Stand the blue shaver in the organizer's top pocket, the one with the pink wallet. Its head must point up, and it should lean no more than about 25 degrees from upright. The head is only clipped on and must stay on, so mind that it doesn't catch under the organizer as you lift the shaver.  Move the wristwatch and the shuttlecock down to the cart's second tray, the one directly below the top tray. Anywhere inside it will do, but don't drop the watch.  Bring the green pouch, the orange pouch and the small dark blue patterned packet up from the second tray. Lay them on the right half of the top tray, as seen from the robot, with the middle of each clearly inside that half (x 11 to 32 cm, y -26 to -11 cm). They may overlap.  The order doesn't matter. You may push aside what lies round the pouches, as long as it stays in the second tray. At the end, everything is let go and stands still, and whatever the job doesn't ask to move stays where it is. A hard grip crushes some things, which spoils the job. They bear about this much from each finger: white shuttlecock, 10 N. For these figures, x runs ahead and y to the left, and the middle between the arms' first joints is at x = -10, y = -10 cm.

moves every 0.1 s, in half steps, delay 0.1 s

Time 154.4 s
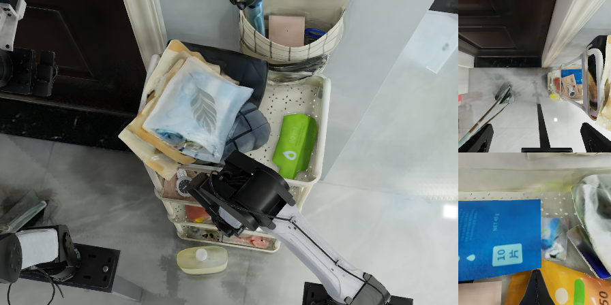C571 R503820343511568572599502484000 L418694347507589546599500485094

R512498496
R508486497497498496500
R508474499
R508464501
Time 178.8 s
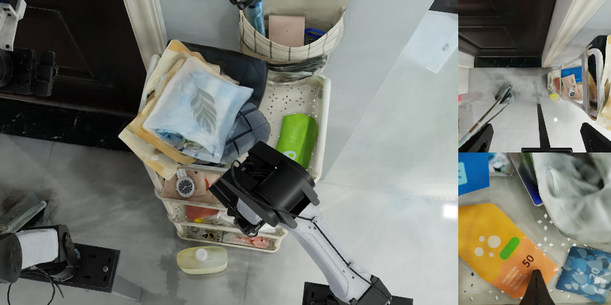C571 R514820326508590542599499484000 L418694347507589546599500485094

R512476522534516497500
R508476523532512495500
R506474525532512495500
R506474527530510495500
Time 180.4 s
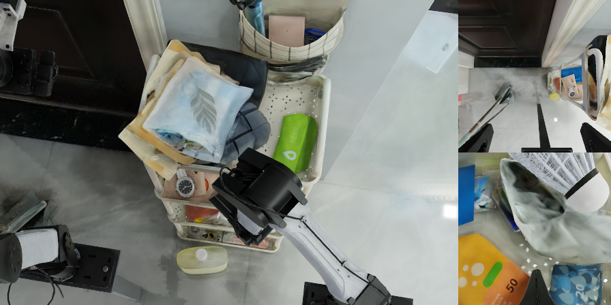C571 R520819331520575562596497472000 L418694347507589546599500485094

R494482513509502503500
R491486509505500503500
R491488507
R491490505
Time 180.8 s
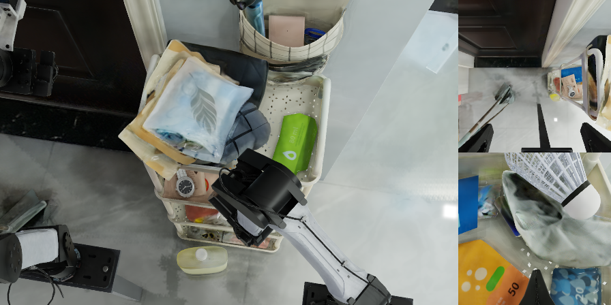C571 R520817332521573565596499471000 L418694347507589546599500485094

R492494503
R496498501
hold
hold
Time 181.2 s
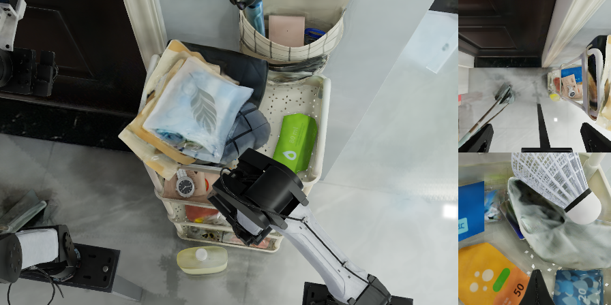C571 R519816333520573566596500471000 L418694347507589546599500485094

R502512502499498496500
R507520505501496492500
R507522507501494492500
R511528504500494490500
R518534499498496486500
R520536499498496486500
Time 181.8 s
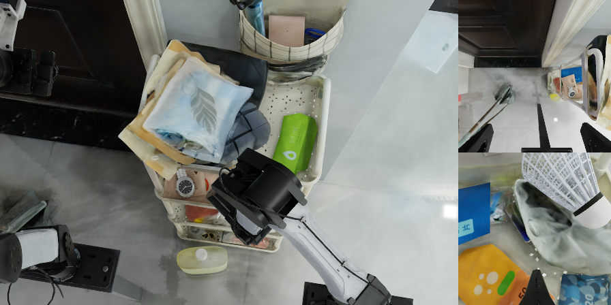C571 R518817334519572567596500473000 L418694347507589546599500485094

R518530499498498488500
R520530497496498490500
R519532495497500492500
R517532495495500493500
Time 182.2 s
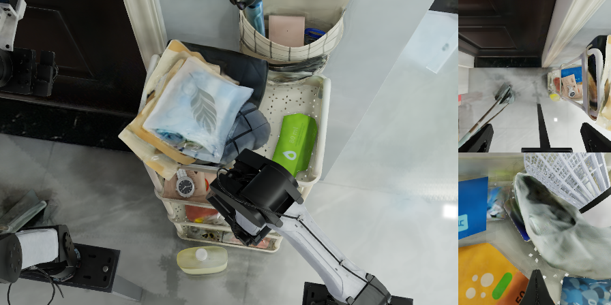C571 R518819335519571568597498475000 L418694347507589546599500485094

R519530495495500493500
R517524495497500492500
R519522493495500493500
R519522493495500493500
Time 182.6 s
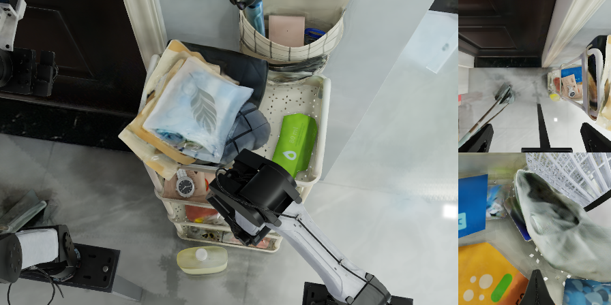C571 R518820335519571568597497475000 L418694347507589546599500485094

R519524493495500493500
R519522491495500495500
R515518490493500495500
R508516487493498497500
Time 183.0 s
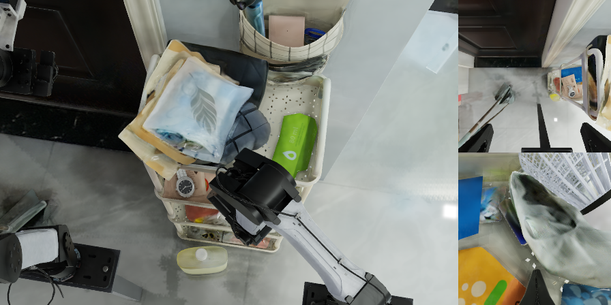C571 R519821336521570569597496474000 L418694347507589546599500485094

R506514485491498497500
R504514487491498497500
R504512487492498499500
R502512488494498499500
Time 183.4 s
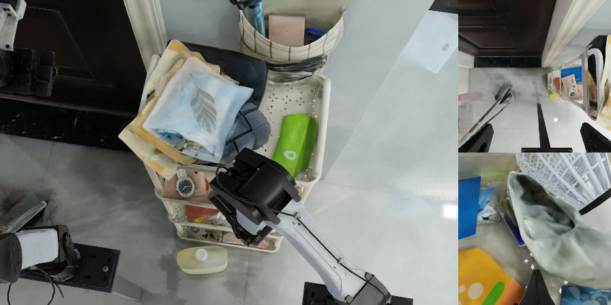C571 R519821336522569569596496474000 L418694347507589546599500485094

R504510487494498499500
R504510489494498499500
R504510489494498499500
R503508491
R501508492
R501508492
R501508492
R501508494
R501508494
R501508494
R501508492
R501508492
R501508492
R501508494
R501508494
R492508489491500505500
R485508484485500510500
R477508479478498516500
R469508472473498518500
R461508470467494519500
R454508467465490520500
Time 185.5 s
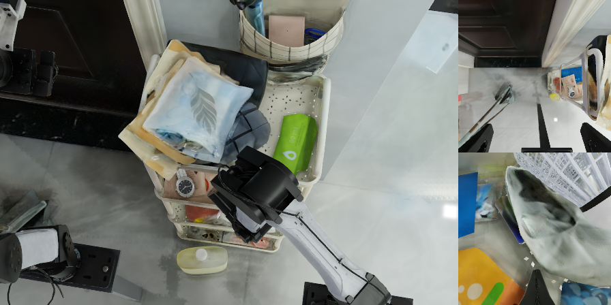C571 R519821335520573565596497473000 L418694347507589546599500485094

R450508465464488518500
R448508466464486518500
R444506468466486517500
R440506469468486517500
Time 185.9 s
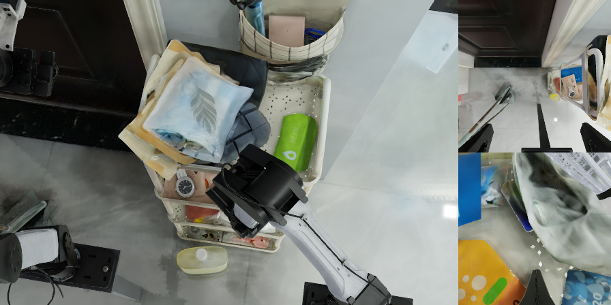C571 R516822332517581557597496476000 L418694347507589546599500485094

R447506472475488518500
R452506477478490518500
R454506479480490517500
R454506477480490517500
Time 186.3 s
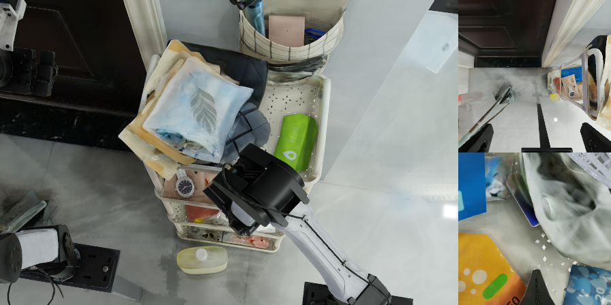C571 R515822332517583554597495477000 L418694347507589546599500485094

R459498482486490516500
R463490486492492513500
R460476490498492512500
R459462494506492511500
R441452501508490511500
R433444509513490508500
R438450516513492506500
R442454519513494508500
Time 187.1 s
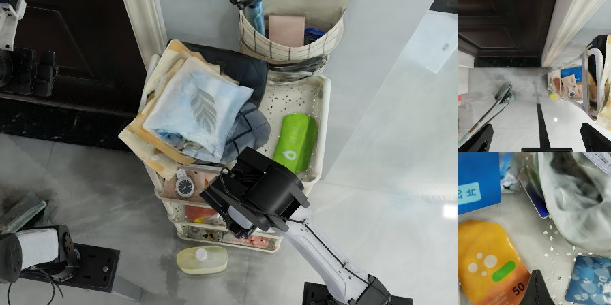C571 R512820329514584553598495481000 L418694347507589546599500485094

R445456523511496508500
R443456525514498510500
R442454527514496512500
R445454527516498512500
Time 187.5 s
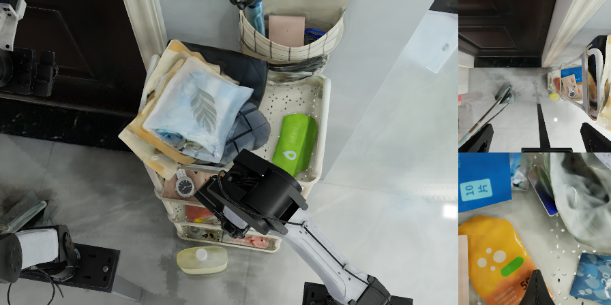C571 R510819329515584552598493483000 L418694347507589546599500485094

R451456526516498514500
R454456527516500514500
R454456527516500514500
R454456527516500514500
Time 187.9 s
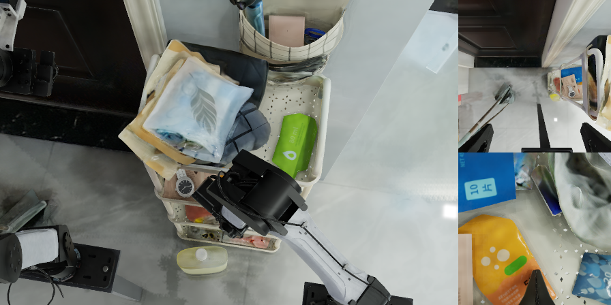C571 R509819329514585551598493484000 L418694347507589546599500485094

R458458527516500512500
R472466531516502510500
R487474532513506508500
R496482527511506504500
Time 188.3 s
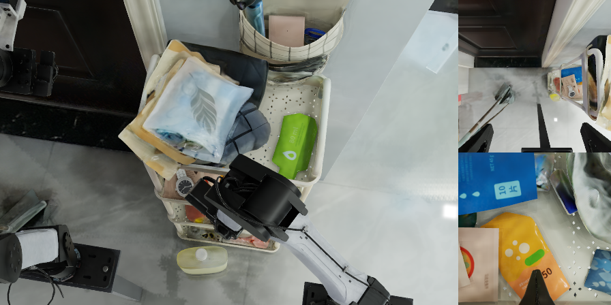C571 R503816329509584553599497487000 L418694347507589546599500485094

R499488520509504503500
R504490515508504499500
R506492511506504499500
R505496507
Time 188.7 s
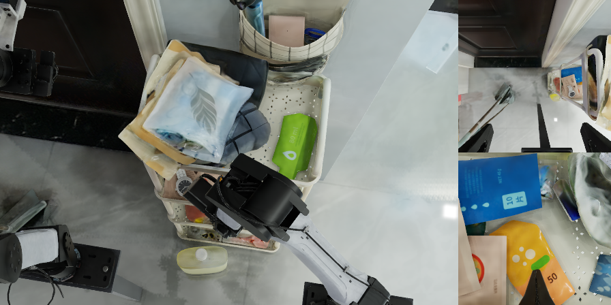C571 R502815331509583556599500485000 L418694347507589546599500485094

R503498504
hold
hold
hold
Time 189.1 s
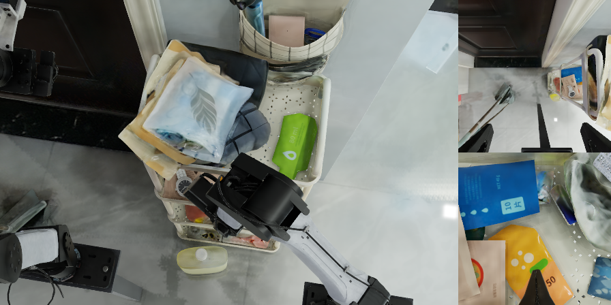C571 R503814331509582557599500484000 L418694347507589546599500485094

hold
R494510511502498500500
R490518524504498499500
R487528530
R497544523499496494500
R514558500492496489500
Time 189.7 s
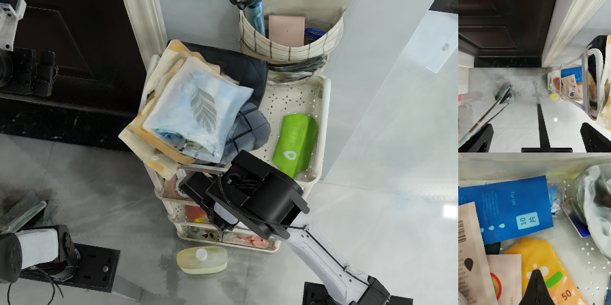C571 R498813337506579560598505483000 L418694347507589546599500485094

R522560484488496488500
R523556476486494490500
R522552474486494490500
R520546475487494492500
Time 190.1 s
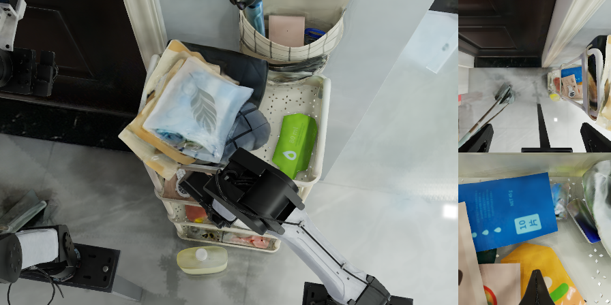C571 R499817339508580560599503483000 L418694347507589546599500485094

R516540475487494492500
R521536480493496491500
R530536485496496490500
R539536488502498490500
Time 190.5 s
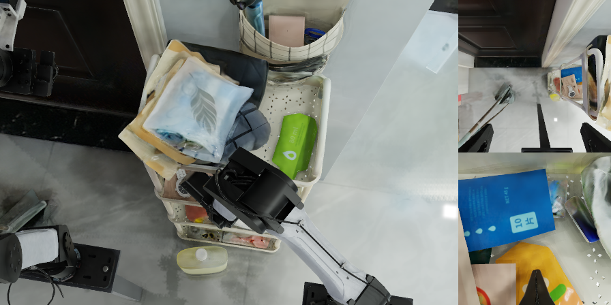C571 R500818338508580559599502483000 L418694347507589546599500485094

R547534491508498487500
R551534492514500486500
R550530494518500485500
R544526497518502487500
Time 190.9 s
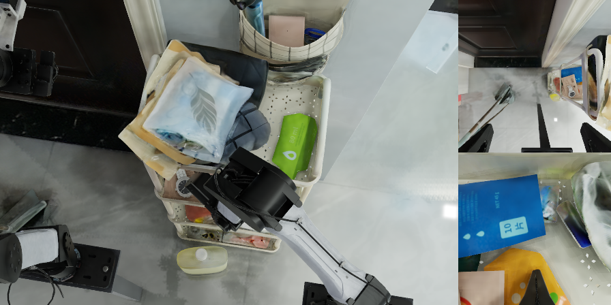C571 R503819340510576564598501483000 L418694347507589546599500485094

R540522498516502487500
R532520497510500488500
R527522492504500489500
R526524486498498490500
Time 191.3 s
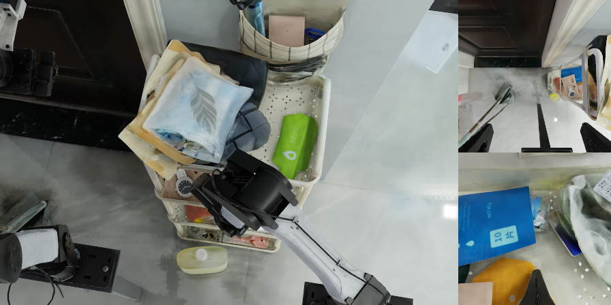C571 R506819342513569571598501481000 L418694347507589546599500485094

R525528482496498490500
R519518481497498492500
R515506481497498494500
R514488475491496495507
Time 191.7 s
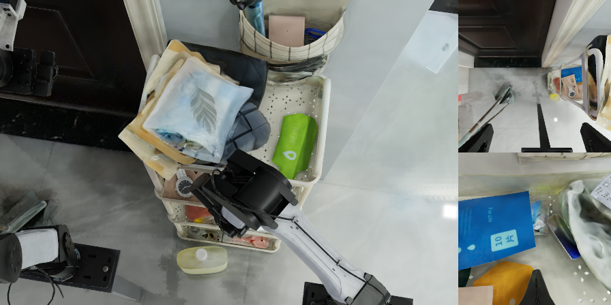C571 R506819342513568572598501481000 L418694347507589546599500485094

R508470472488496498507
R502464471484492502540
R492468473483490505540
R493486469481488505540
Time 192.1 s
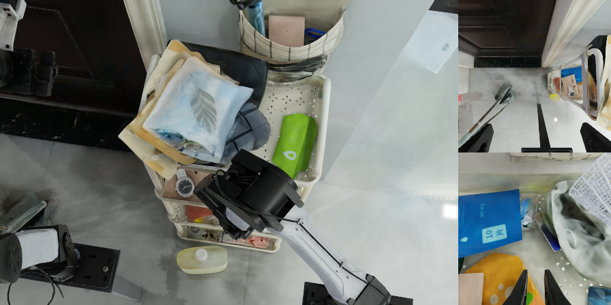C571 R509814339514570570598499481030 L418694347507589546599500485094

R501502465478488503522
R503506465478488501512
R499502470480488503533
R496498474482488503532
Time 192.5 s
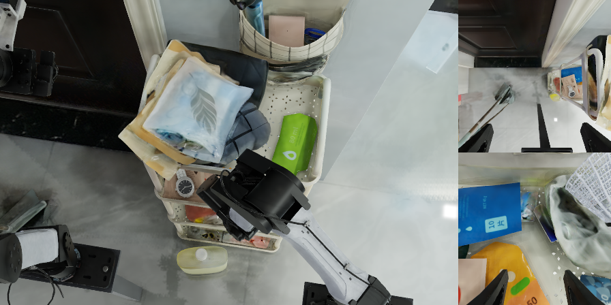C571 R510813335511575566599499484068 L418694347507589546599500485094

R496498474482486503517
R497500478484488502500
R497502482488492502500
R494504487490494502500
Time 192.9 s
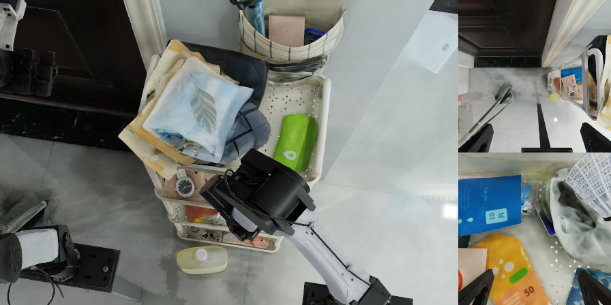C571 R510812333508578562599499488092 L418694347507589546599500485094

R494502489492494501500
R494502489492494501500
R495502491494494503500
R495500493494496503500
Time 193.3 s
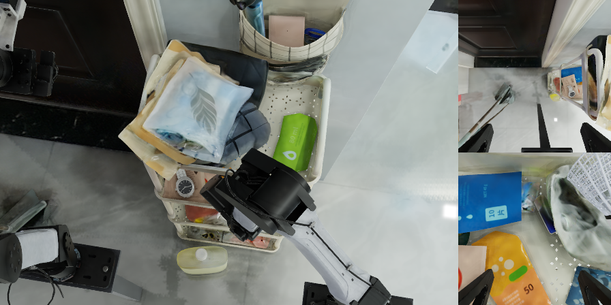C571 R510813332508579561599499489092 L418694347507589546599500485094

R497500494
R496500499
hold
hold
